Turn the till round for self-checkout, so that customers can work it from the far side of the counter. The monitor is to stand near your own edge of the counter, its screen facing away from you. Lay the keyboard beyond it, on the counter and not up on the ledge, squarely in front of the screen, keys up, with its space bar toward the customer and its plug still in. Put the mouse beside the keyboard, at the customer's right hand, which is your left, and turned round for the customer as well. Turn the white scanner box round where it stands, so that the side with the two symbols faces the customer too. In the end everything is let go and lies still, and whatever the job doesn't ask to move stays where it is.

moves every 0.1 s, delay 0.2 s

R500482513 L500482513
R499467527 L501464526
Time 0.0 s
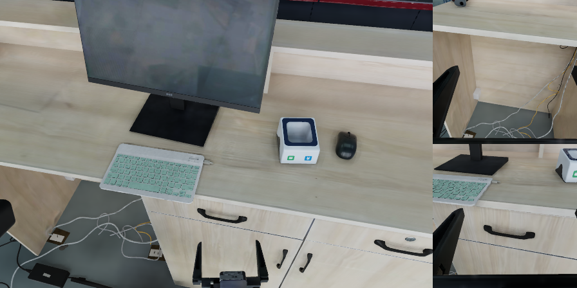C550 R505654314497494600600499503106 L337658314502495600600493498106

R499462537496499500500 L501458535
R499465540494500500500 L501459536
R500469535495500500500 L507459536498502503500
R494475531496497499500 L510460537498502506500
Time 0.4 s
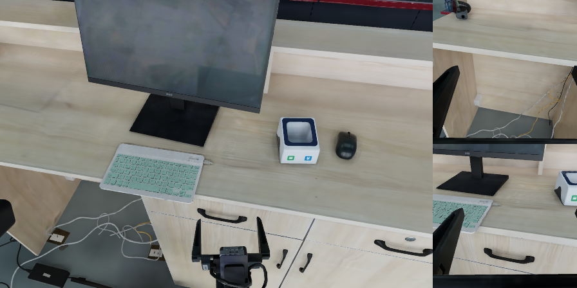C550 R506640322498490600600499502106 L337646323501494600600493498106

R493485524497494495500 L526474533497507512500
R494493520497492493500 L531488528497507516500
R504500512497499495500 L527497516498508511500
R503502509499499495500 L526499515497507511500
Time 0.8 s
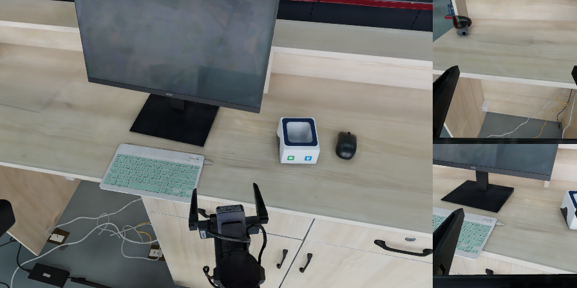C550 R503630332491493599599495509106 L341633336502497600600504498106

R497503508500494493500 L528496518498506515500
R499504507499496495500 L524497514499505510500
R502506507498497495500 L526501512499505510500
R497505507500493493500 L531501513500505515500
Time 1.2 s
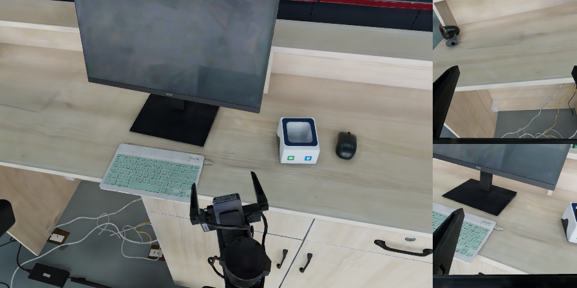C550 R502628335485493599598486514106 L350633343510503599597521490106

R501504506500496495500 L527502511499505512500
R501507507499497496500 L529505508499505511500
R498505507500495494500 L533504507501504513500
R498505506499495495500 L533505506501505512500
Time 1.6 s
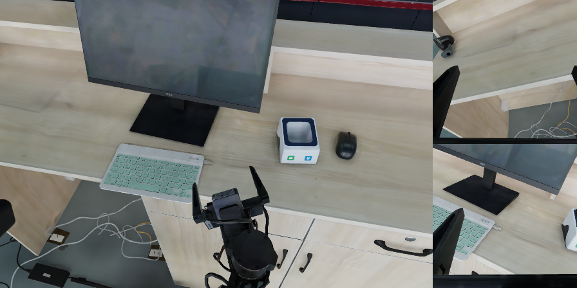C550 R502629337478494597595478520106 L359634347513506599592537486106

R499506506499495495460 L534509504501505512460
R498505506500494494460 L536509502502504512460
R498504506500495495460 L538511501502504512460
R498505506500495496474 L538513499502503512474
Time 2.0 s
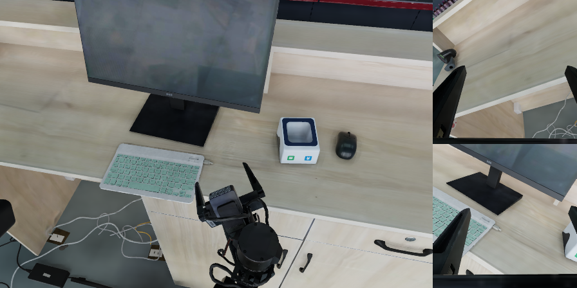C550 R500629339470495595591470527083 L370636349515506599584552484083

R497504506501494495487 L539513498503503512486
R498504506501494495500 L541515497503504513500
R498506506500494495500 L541516497503503513500
R498505506500494495500 L540515496503502512500
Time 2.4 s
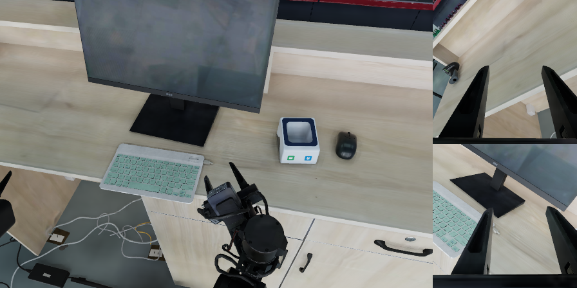C550 R499630341463495593586462533049 L383640349516505599573566484048

R498504506501494495500 L541515496503503512500
R498504506501494495500 L541515496503503512500
R498504507501495495500 L540515496503502512500
R497504507501494495500 L540515496503502512500
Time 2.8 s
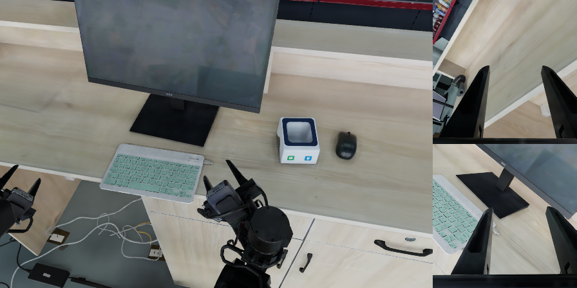C550 R498631343455497589580455539049 L397646349517504599561578487048

R496503506502493495500 L540514496503502512500
R497503506502494495500 L540514496503502512500
R497503506502494495500 L540514496503502511500
R496503505502493495500 L540514496503502511500
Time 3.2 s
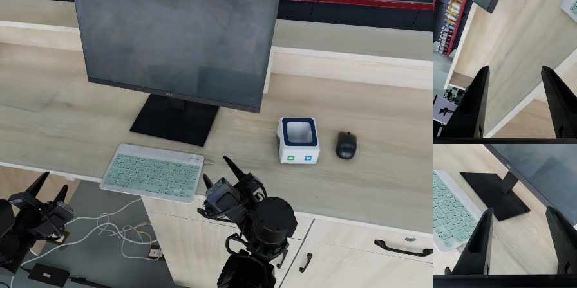C550 R497632345449498586574447542049 L411651348517503599546588490048

R496503505502493496500 L539514496503502512500
R497503506502494496500 L539514496503502512500
R497504506503494495500 L539514495503501511500
R496503505503493495500 L539514495504501511500
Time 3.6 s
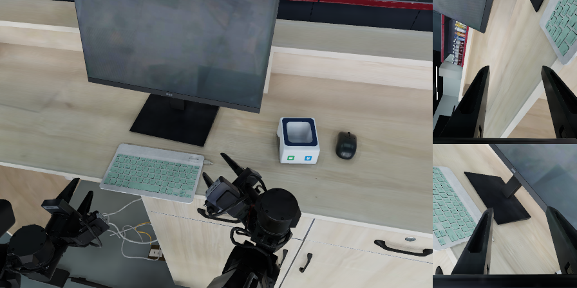C550 R496632346443498582566440545049 L425656347518502598530595493048

R496503505502493496500 L537513495503502511500
R497503504501495498500 L525510496502501506500
R496503503500496498500 L521507497502501505500
R496503502501496498500 L520506497502501505500
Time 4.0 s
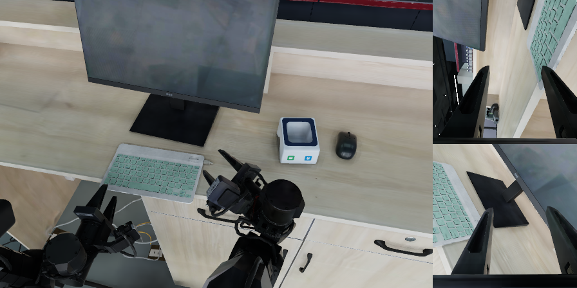C550 R496632348437499578559434547049 L438662347518500598515599497048

R496501501501496498500 L519506497501501505500
R497502501501496499500 L516506496501501505500
R497502501501497499500 L513504497501501504500
R497503501 L511503497501501503500
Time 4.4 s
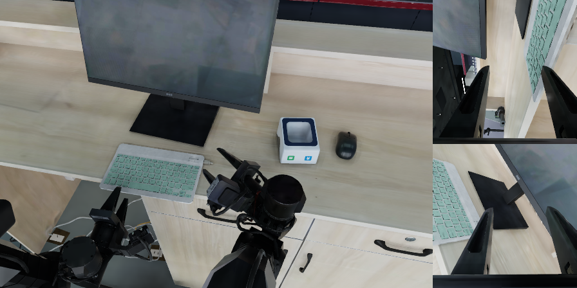C550 R495632349434499575555431548049 L444664346518500598508600499048

R497503501500497499500 L510503497501501503500
R497502500500497499500 L510503497
R497502500500497499500 L509504497501501503500
R497502500 L509504497501501503500
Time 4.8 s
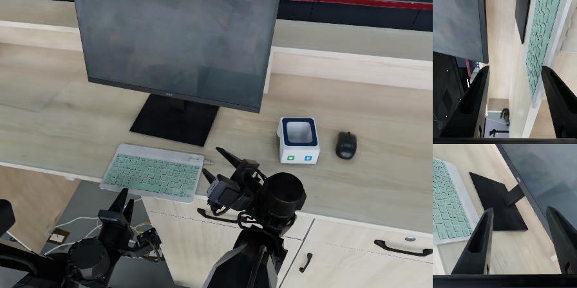C550 R495633350433499574553430548049 L447664346518499598505600500048

R498501500 L506502497
R498501500 L504501497
R498502499 L502499497
R498502500 L502499497
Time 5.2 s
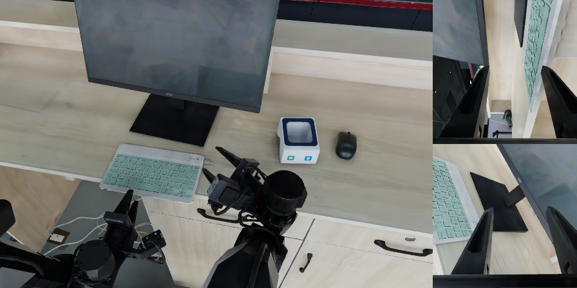C550 R495633350432500573552429548049 L449666346518499598502600501048

L502499497
L502500497
L502500498
hold
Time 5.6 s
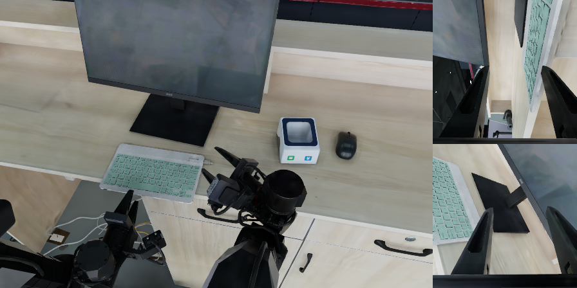C550 R494633350431500573551429549049 L450666346519499598502600501048

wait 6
L502512508
L504525515500499500500
L503529516
L501518520
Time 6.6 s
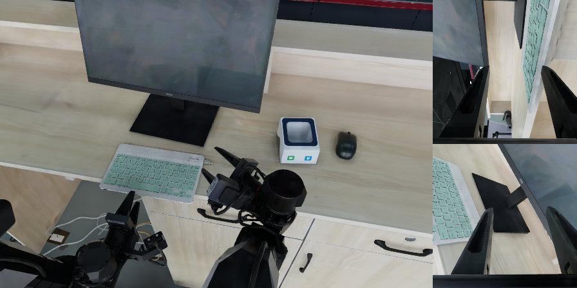C550 R494633350431500572551429549049 L451668346519498598502600501048

L501505521
L501496523
L502498523
L501499516500499500460
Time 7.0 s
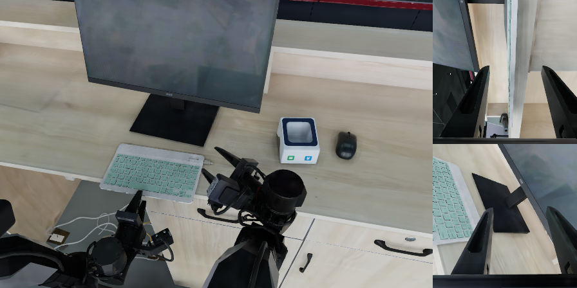C550 R494633350431500572551429549049 L452674352518499598501600501048

L499502508499499501460
L499500503500500501466
L499499502500500500485
L499500502500500499495
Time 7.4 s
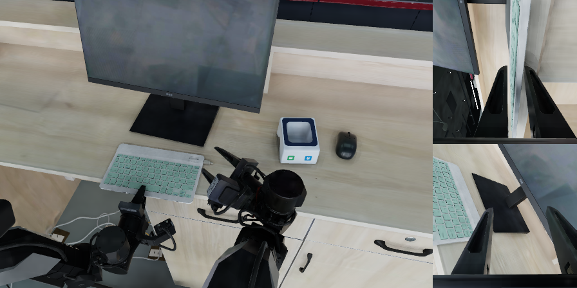C550 R494633350431500572551429549049 L453674357518499598501600501011

L499500502500500500494
L499500502500500500494
L498485502500503500494
L498470501500507500494
L498460501500508499494
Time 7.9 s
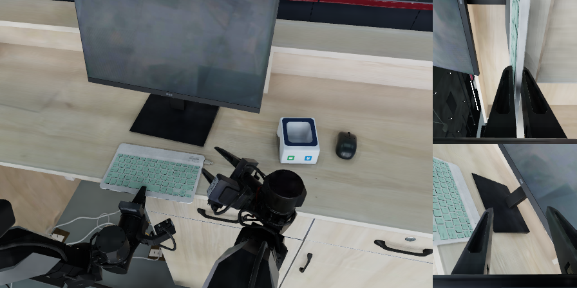C550 R494633350431500572551429549049 L453674357519499598501600501006

L489459504501512497494
L481464508501516497494
L470474513500516499494
L467480515500516499494
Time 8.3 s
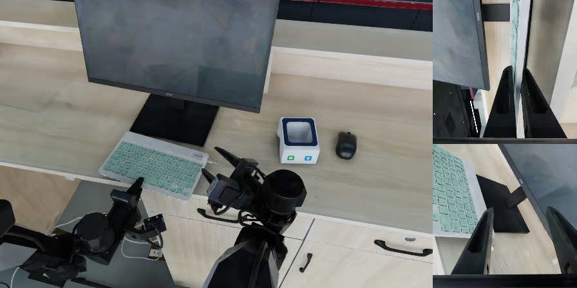C550 R494633350431500572551429549049 L452663358535500594500600500006

L466482514501516498494
L466483514501516498494
R488503507504495496500 L467482515501516498494
R476506515508490492500 L467481515502516498494
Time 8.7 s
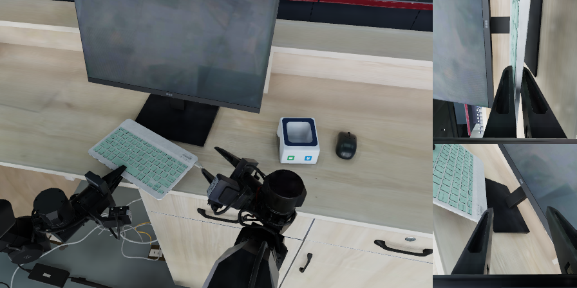C550 R494633350431500572551429549049 L442658362558502581499600498006

R468511521509487492500 L468482516502516498494
R467513522509487492500 L469483516502516498494
R468514522508487493500 L470484516502515498494
R468513522508486493500 L471485517502515498494
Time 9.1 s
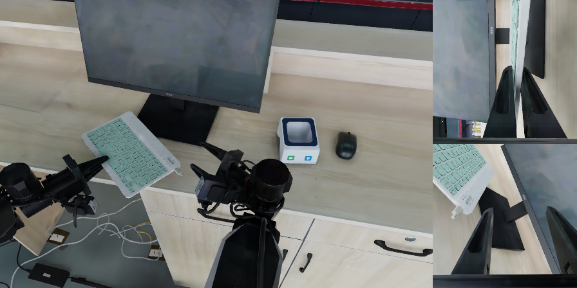C550 R484635356421499562535417543049 L430654367580503560499600497006

R468513523509487493500 L474488517502516498494
R468514523510487494500 L475488519502516498494
R467514522510487494500 L477490520502516498494
R468515522510487494500 L477491521502516499494
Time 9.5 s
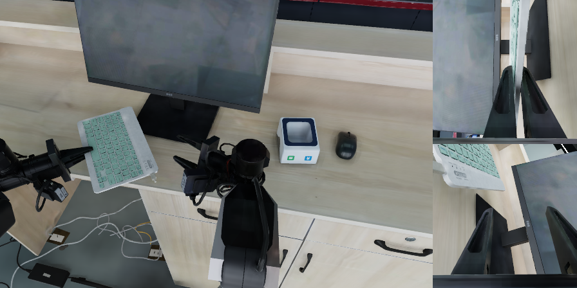C550 R474638363413499550521409535049 L422652371591502541499600497006

R468514521510487495500 L478492521502516499494
R468514522510487496500 L479491522502516499494
R480511515505492498500 L487493516502508499494
R482510513505493498500 L489494514502507499494
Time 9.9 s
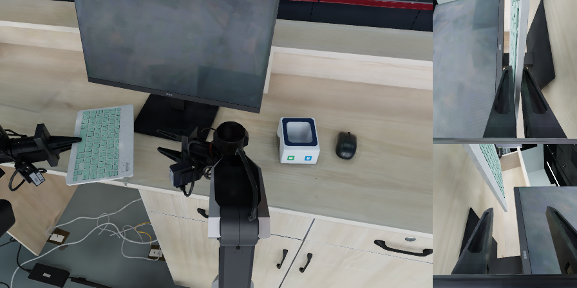C550 R462642371406499534508403521049 L414650377599501516500600496006

R482507512507492498500 L489494510502511499494
R480507513507492498500 L488495511502511499494
R488508509503495499500 L491496511502504499494
R490507507502496499500 L497496505
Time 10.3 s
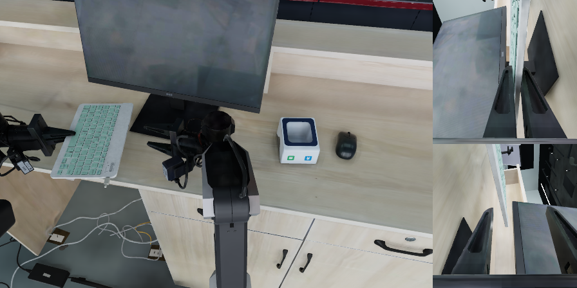C550 R455644376403499524503401511049 L410649381600500501500600497006

R490505507503496499500 L500496501
R490504507503496499500 L501496500
R492504505502497499500 L501496500
R493504505502497500500 L501497500
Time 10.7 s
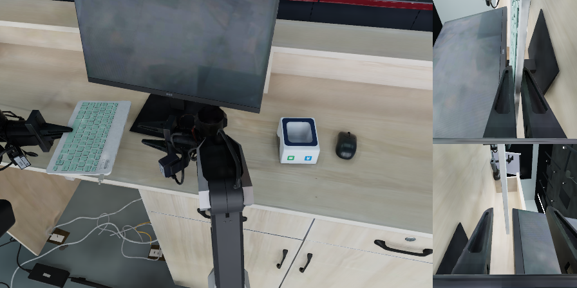C550 R451646378402499518502400505049 L408649384600500499500600498006

R493503504502497500500 L501498499
R493504505502498499500
R493503504502497499500
R496502503
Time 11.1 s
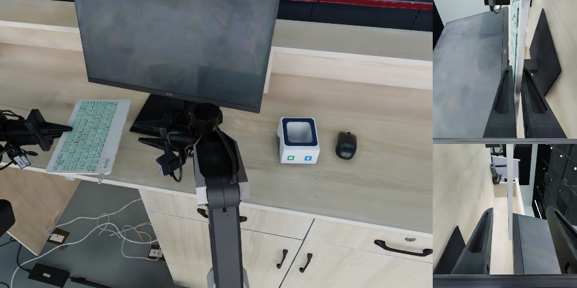C550 R448647380401500515501400502049 L408649384600499499501600499006

R499502502
hold
hold
hold
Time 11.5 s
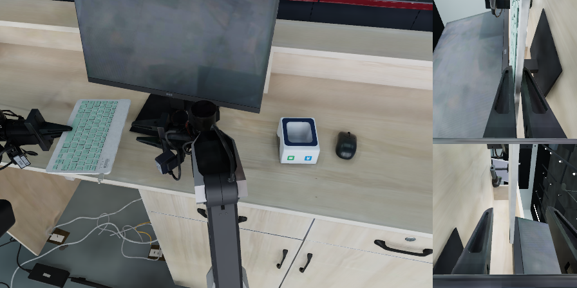C550 R447647381401500512500400500049 L408648384600499499501600499006

R485500500500498500500
R470501501500495500500
R472502499500495500500
R477503500499496500500
R478502501499496500500
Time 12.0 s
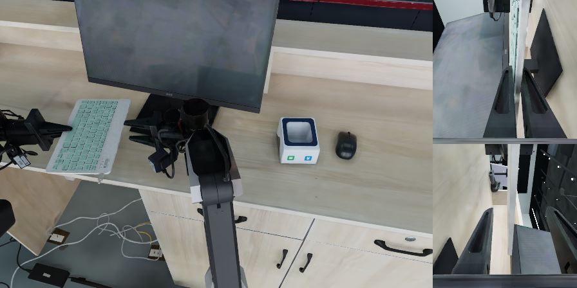C550 R441647381400500508500400498049 L408648384600499499501600499006

R479501501499496500500
R479503500499496500500
R488502500499498500460
R495502500499500500460
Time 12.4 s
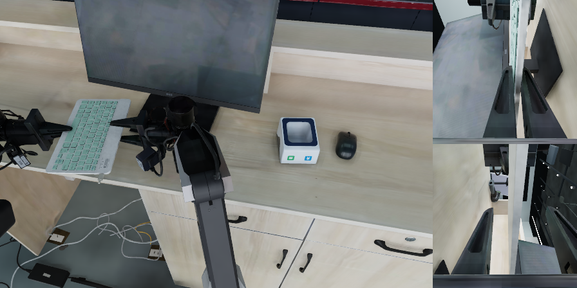C550 R433647381400500503500400498049 L408648384600499499501600499006

R500501501499500500465
R500500501499500500485
R500499500500500500495
R500499500500501500495
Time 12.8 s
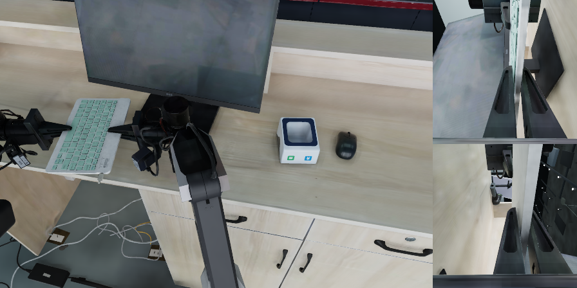C550 R431648381400500502500400500006 L408648384600499499501600500006

R500499500500500500494
L500501501499500500540
L500501501499500500540
L500501500500500500533
L500501500500500500513
R501498500
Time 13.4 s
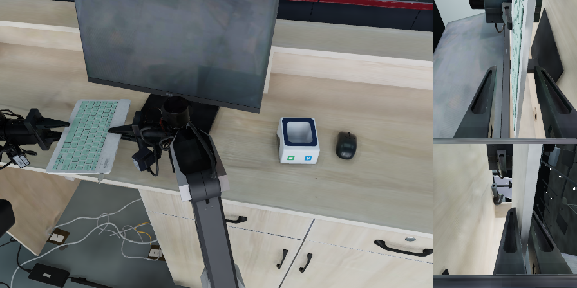C550 R431649381400500502500400501006 L408648384600499499501600499040

hold
hold
hold
L485499500500497501540
L470498500499494501540
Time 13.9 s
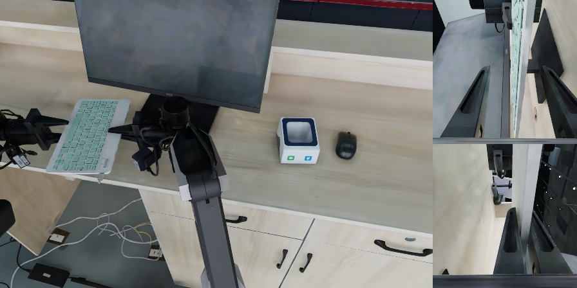C550 R431648381400500502500400501006 L408648384600499499501600499047

L459496500498492500540
L472497500499494500526
R494500498500506500494 L477493494496493502514
R489500497500512500494 L474487489492491503505
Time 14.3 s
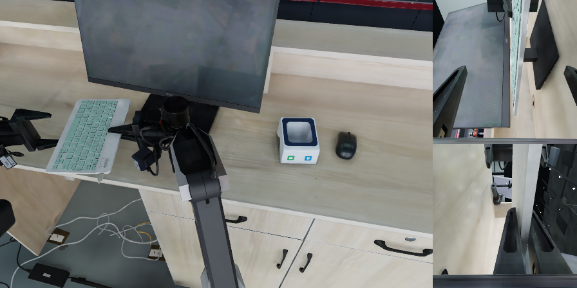C550 R431648381400500502500400501006 L396647384600500508501600498101

R486499492501511500494 L471481487492490503500
R484499490501510500494 L470479487492489503500
R484500492500512500494 L471480485490489503500
R485499492500510500494 L475482487491490502500
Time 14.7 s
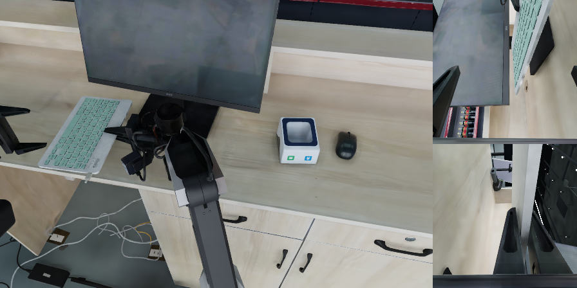C550 R427649382402500520500400501006 L388641379598505518497599487105

R483499490501511500494 L475480487491489501500
R482499491501515500494 L473481485488488502500
R485499490501509500494 L479487489490491501500
R483499488501509500494 L480484490492490501500
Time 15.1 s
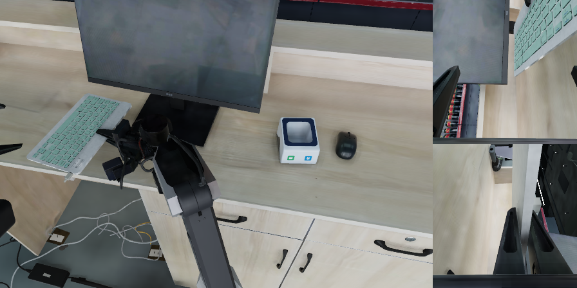C550 R422649381407501537500400501006 L379636374595510529497597474105

R483499492501515501494 L477487490489487501500
R479501489501517500494 L476488489486485499500
R474502485501515500494 L478486490487485499500
R474503486500516500494 L482492492487486498500
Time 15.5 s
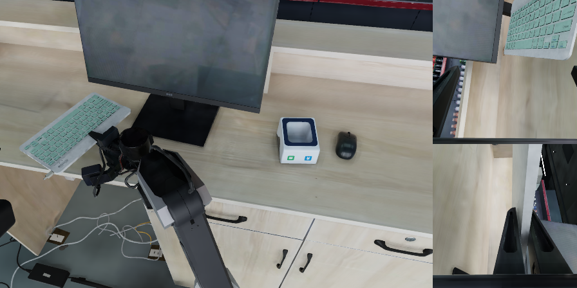C550 R417650380417501556500400501006 L371631370590517541501591459105

R474505487500516501494 L484495494487486497500
R473509487500515500494 L487499495487485497500
R472513487500515500494 L488500495486485497500
R471515487500516500494 L489501494487486496500
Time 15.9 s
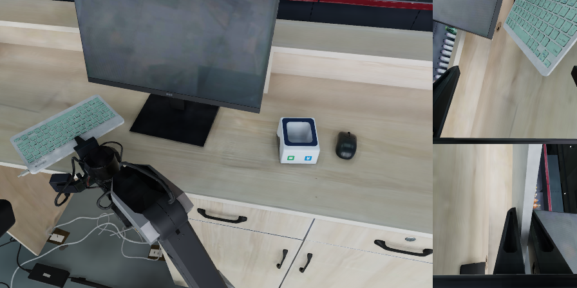C550 R410650377434500575500400500006 L364628367581523554514582444105

R470518487499516499494 L488501495487486495500
R470520486499516499494 L488501495488485495500
R470521487499516499494 L488502495488485495500
R470522487499516499494 L489501494488485494500
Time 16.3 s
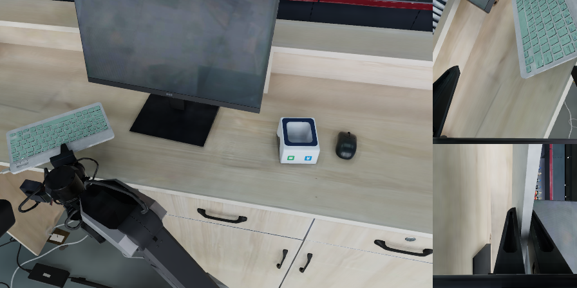C550 R402653374456499590500400499006 L360628366570529565531569435105

R471524487499516499494 L489502494488485494500
R478529490499514499494 L491501495490487495500
R485532492499511498494 L493500496493490496500
R491532496499509498494 L494500497494492496500
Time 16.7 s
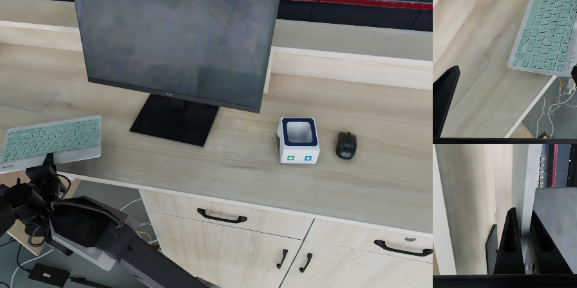C550 R393658370480499598501400499007 L355629364559536573551554433105

R494526497500507498494 L496500497496494497500
R496521498500505499494 L496500498496494498500
R497517498499504499494 L496500498496494498500
R498514498499503499494 L498500498497495498500
